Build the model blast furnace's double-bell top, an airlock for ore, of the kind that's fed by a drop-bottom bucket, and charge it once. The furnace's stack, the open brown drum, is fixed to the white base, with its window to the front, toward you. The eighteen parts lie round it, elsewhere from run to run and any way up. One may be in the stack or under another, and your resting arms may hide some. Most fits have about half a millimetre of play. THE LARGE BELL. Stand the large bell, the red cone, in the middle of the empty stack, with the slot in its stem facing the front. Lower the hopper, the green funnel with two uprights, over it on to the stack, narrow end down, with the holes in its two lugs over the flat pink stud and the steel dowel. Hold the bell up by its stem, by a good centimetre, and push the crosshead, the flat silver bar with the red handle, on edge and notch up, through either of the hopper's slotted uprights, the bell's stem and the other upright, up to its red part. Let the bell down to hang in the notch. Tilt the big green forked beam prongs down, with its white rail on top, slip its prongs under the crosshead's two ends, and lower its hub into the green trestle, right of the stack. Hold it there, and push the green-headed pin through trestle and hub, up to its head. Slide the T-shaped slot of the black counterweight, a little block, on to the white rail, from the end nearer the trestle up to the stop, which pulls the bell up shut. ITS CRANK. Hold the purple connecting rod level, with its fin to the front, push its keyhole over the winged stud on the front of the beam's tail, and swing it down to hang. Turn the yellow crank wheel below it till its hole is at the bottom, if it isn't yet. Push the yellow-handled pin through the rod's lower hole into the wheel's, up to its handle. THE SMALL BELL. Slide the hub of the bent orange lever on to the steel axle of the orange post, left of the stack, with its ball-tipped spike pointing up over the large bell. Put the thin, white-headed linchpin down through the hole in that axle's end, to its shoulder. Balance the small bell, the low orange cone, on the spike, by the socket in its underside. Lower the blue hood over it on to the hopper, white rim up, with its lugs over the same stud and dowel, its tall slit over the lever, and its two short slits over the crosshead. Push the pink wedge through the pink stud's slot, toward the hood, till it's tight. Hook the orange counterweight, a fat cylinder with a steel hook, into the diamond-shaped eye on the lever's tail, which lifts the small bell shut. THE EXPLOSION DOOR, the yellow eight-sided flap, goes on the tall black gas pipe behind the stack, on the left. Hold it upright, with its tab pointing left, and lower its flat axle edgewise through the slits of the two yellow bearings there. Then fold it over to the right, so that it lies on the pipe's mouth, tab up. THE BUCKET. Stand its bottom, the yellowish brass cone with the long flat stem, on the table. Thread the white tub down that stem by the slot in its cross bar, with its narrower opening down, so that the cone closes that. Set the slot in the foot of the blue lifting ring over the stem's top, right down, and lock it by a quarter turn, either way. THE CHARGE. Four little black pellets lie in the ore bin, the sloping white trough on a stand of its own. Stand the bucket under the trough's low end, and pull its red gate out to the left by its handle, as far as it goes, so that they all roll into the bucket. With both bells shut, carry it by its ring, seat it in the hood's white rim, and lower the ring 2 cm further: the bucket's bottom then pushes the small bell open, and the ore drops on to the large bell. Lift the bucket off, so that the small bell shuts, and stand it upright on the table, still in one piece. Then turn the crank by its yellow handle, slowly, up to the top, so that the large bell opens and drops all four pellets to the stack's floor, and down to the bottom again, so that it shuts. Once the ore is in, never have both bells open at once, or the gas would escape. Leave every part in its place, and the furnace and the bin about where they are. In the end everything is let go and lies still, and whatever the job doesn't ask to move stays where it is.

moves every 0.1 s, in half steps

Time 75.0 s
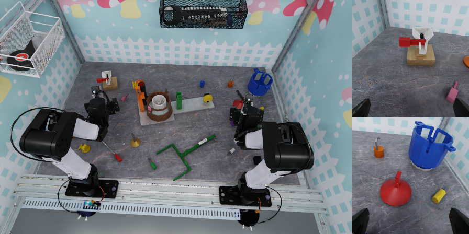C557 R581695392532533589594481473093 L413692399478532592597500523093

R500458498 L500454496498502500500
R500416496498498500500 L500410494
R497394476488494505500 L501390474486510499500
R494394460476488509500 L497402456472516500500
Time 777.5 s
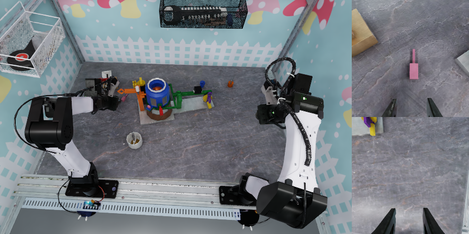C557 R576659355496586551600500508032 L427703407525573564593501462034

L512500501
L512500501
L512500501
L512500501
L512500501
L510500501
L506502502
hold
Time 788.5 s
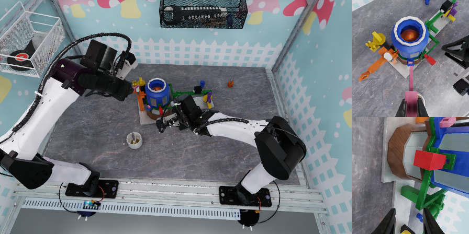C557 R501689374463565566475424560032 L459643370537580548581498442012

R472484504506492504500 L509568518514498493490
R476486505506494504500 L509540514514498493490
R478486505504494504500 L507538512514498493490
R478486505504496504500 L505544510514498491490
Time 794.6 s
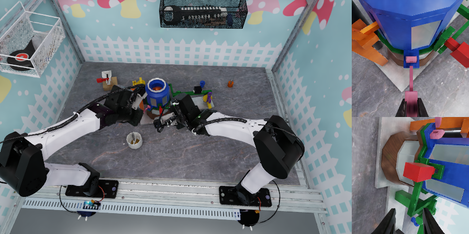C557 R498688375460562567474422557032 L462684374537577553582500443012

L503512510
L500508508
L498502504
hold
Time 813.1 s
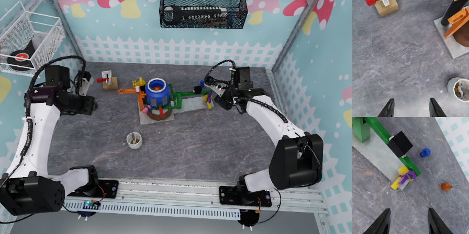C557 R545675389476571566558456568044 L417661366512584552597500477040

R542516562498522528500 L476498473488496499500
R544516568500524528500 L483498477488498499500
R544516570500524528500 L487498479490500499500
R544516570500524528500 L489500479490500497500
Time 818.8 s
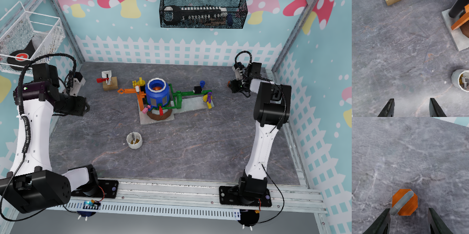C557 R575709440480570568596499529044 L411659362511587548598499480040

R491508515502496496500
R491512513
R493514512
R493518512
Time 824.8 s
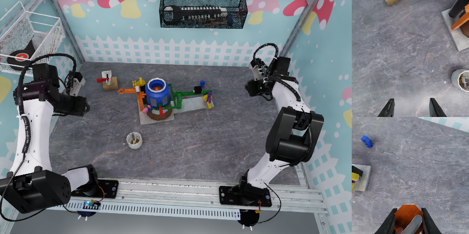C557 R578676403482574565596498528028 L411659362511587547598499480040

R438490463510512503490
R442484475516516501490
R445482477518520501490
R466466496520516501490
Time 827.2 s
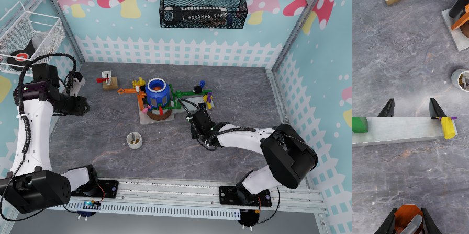C557 R524703368501574567600495504028 L411659362511587547598499480040

R478496503515524509490
R484494509517524509490
R482494509516520507490
R482492509514516507490
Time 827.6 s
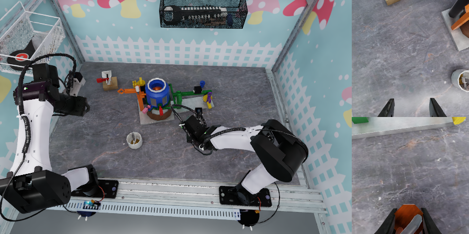C557 R521707366504574567600496499028 L411659362511587547598499480040

R489486515514514507490
R495486516514514507490
R495486518514512507490
R497492516514510505490
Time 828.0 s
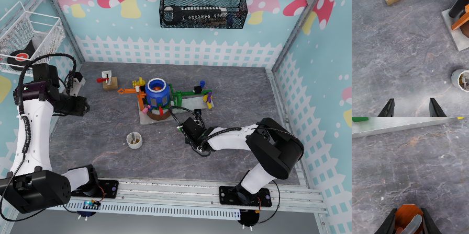C557 R520709366505573568600497496028 L411659362511587547598499480040

R497494516512510503490
R497494514512508503490
R497490516512508505490
R497484516512508505490
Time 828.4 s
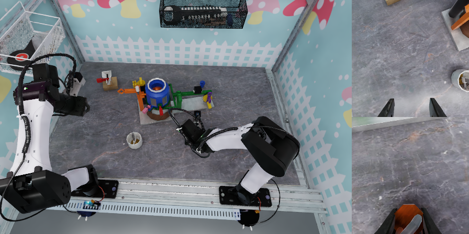C557 R520711366505573568600497496028 L411659362511587547598499480040

R499480516512508503490
R499478516512508503490
R499478516512508503490
R499478516512508503490
R499478516512508503490
R499480516512508503490
R499480514512508503490
R499480514510508503490
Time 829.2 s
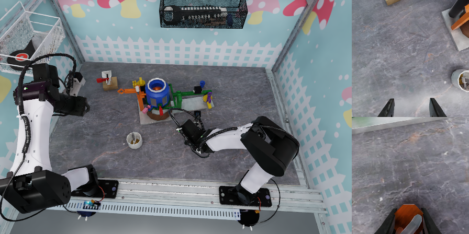C557 R520711366505573569600498496028 L411659362511587547598499480040

R501480514510508503490
R501480514510508503490
R501480514510508501490
R501480514510508501490
R501480514510508501490
R501480514510508501490
R501486514512508503490
R499494512510506503490
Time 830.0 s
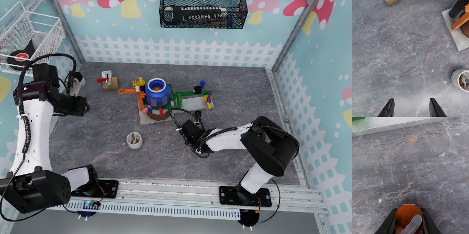C557 R520711367506571570600498494028 L411659362511587547598499480040

R496502508510504503490
R498506504508502502490
R500508502506502502490
R498506506506502502490
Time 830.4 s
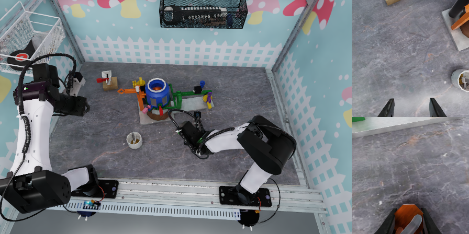C557 R520712368506569572600498493028 L411659362511587547598499480040

R500506504
R502506500
R502506498
R504508496
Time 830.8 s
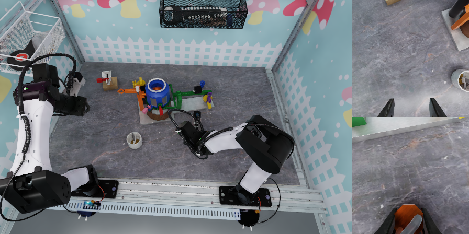C557 R519712368506568573600499493028 L411659362511587547598499480040

R504508496
R504508496
R504508496
R504508496
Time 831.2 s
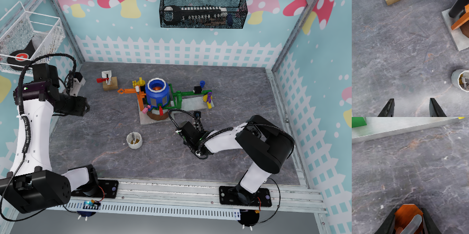C557 R519712369506567574600500492028 L411659362511587547598499480040

R504508496
R504506496
R504508494
R504508494
R504508494
R502504498498500500490
R500500500500500500490
R500500500500500500528
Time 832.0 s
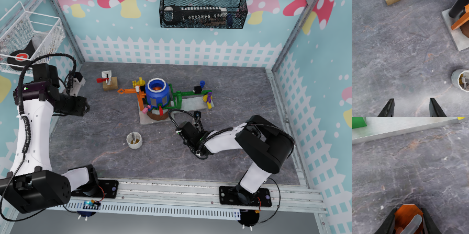C557 R519712369506567574600500492029 L411659362511587547598499480040

R500500500500500500528
R500500500500500500525
R498496502
R498494502
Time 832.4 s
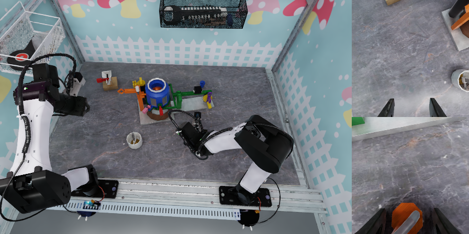C557 R520712368506567574600499492055 L411659362511587547598499480040

R498494502
R498494502
R498494502
R498494502
R498494502
R498494502
R498494502
R498494502
R498494502
R498496502
R498496502
R498496502
R498496502
R498496502
R498496502
R497482490 L528512498504506498500
R497470480 L556522497510512493500
R496460470 L578530494514514491500
R499472478 L554516501514508493500
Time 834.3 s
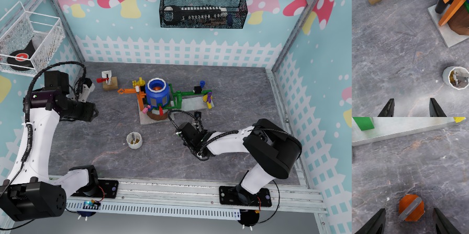C557 R518708365504567574600501494055 L421664360518586548596496472040

R505476476 L551512509518504493500
R505472474 L555516515520504493500
R502460468 L571526510520508491500
R503466478 L549512513518502493500
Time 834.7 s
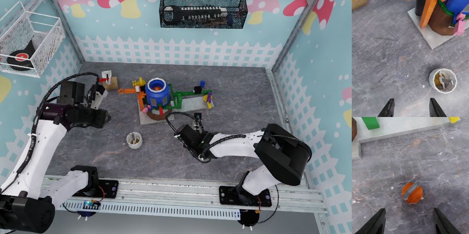C557 R518703361503567574600502494055 L432669358525582550593494463040

R512462473 L545508517520500493500
R522458465498504494500 L555510519522502493500
R524446457498502496500 L571520514522506491500
R518456469 L549508517518500493500
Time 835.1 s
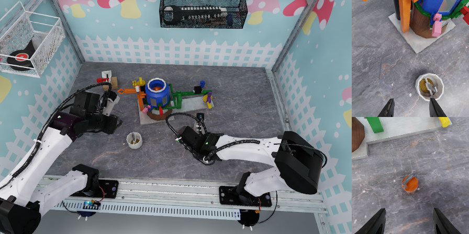C557 R519695355502567574600503495055 L442674357533579552589493455040

R541464484494502494500 L547504521522498491505
R564470494489500491500 L555504523523500489505
R576460498487498491500 L575516516523506489500
R556472497488494493500 L553506519520500491500
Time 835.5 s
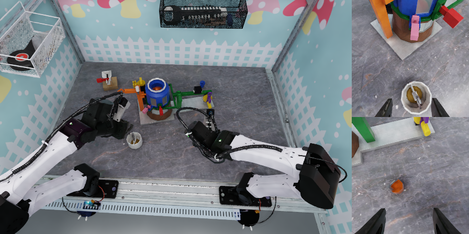C557 R528688355503568573600504491055 L452679356539574554585493449044

R552480493483488489500 L553502523523498489500
R552478493481486489500 L561504525525500487500
R564464496482486493500 L577514518525504487500
R542470496486486495500 L557502521521502487500
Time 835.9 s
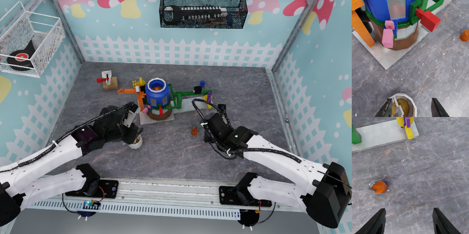C557 R539683356505571570600502491055 L462684355545569556582494443044

R540472492486484495500 L560496525523500485500
R544476491482482493500 L565498522523502485500
R560464495482484495500 L583504515525506483500
R538468496486484499500 L561498517521502485500
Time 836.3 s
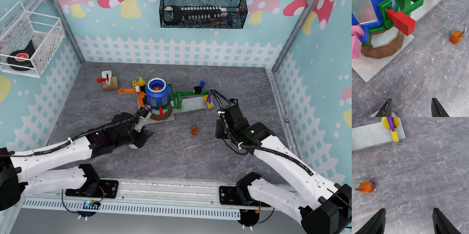C557 R549677356505575566600500492055 L472689355551565557578495437044

R530472492486478499500 L563494520523502483500
R531476490484476499500 L571490522527502480500
R548466495484480499500 L587504515527508480500
R528470496488482501500 L563496512521504483500
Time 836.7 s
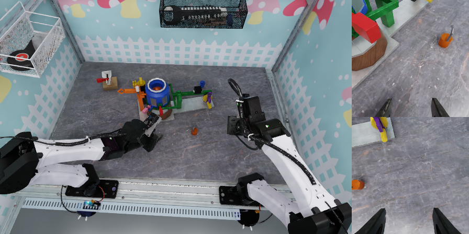C557 R558672355505578562600499493055 L482695355556560557573496432044

R518472495488478501500 L565486518523504479500
R520478495486476501500 L575482518527506476500
R536472498486482501500 L591500511527510478500
R520478499490482501500 L565496508523506483500
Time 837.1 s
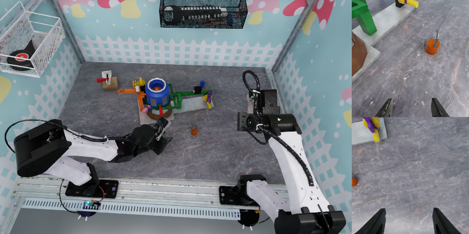C557 R565667355504581558600498496055 L493700355562554557569497427044

R512482499490480503500 L565490514523506481500
R514482497490480505500 L567490518525504479500
R526476503490484505500 L573506514523506481500
R512482503494484504500 L557490513519504483500
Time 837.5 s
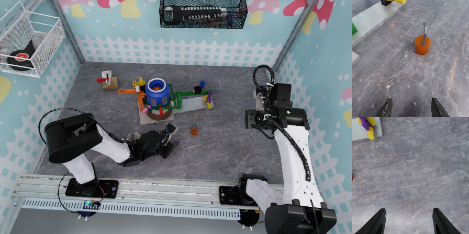C557 R571664355503583555600497499055 L500707354566551556565500424044

R504484502494482504500 L557468523521502477500
R504488500494484504500 L556460531519500477500
R510484503494488504500 L554478529515500483500
R508486506496488504500 L541488524511500487500
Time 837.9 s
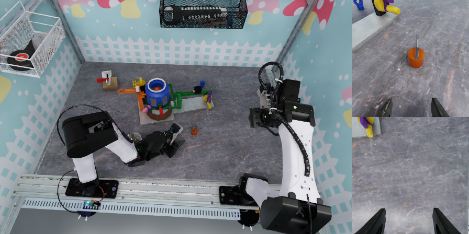C557 R573662354501585553600497502055 L506707357569544557564500423044

R504488506496488504500 L535486522511500489500
R502490504496490506500 L531486520509500489500
R502490506496490506500 L529486520508500492500
R502490506498490506500 L527486520508498492500
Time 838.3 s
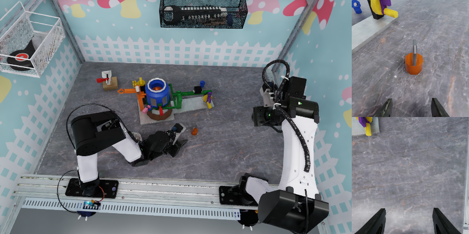C557 R576660354501586552600497504055 L510708358570542557563500422044

R500492506498492506500 L523486519506498494500
R498492506498492506500 L521490519506498494500
R498492506498492506500 L519492519506498494500
R496494506500492506500 L517494517506498496500
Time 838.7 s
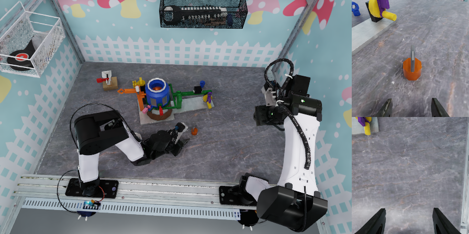C557 R577660354500586551600497505055 L512708359571541557563500422044

R494496506500492506500 L513492515506498496500
R492496506500494506500 L511486513506498494500
R492496506500494506500 L511486513506498494500
R492496508500494506500 L511486513506498494500
